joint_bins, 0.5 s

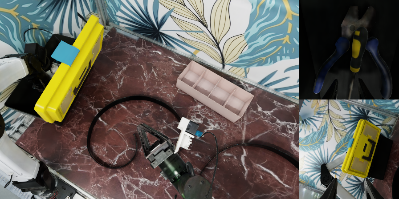R joints 44 92 41 63 -23 75, 278 65 266, 36 92 17, 34 4 -94, 41. L joints 35 107 72 -48 2 22, 300 502 30, 10 4 -99, 21 -98 -2, 32. Camera 166 -20 748, 36 21 -91, 48 -88 -1

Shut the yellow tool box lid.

128 128 128 128 128 128 114 129 121 161 88 128 129 88
